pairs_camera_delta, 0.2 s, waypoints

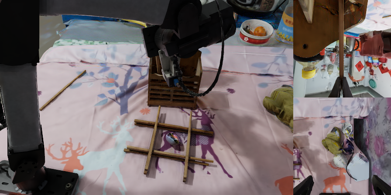R 447 -116 495, 8 36 93, 98 12 -13, 93. L 23 -154 636, -24 -29 92, -95 28 -16, 6. Camera 554, 0 -72 -69

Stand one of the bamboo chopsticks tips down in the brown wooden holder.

R: position x=+0 y=+0 z=+0 grip=+1 | L: position x=+4 y=-1 z=+4 rotation rx=+2.4 ry=+0.2 rz=-1.1 grip=-6
